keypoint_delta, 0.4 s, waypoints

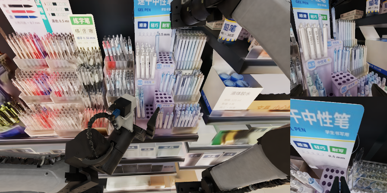R 106 119 492, -19 42 89, 98 -1 22, 5. L -1 295 273, 48 -20 85, 87 2 -49, 93. Camera 544, 1 69 72, 100 -2 0

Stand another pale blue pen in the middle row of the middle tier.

R496450463505505498496505496 L500501500500498500500499500
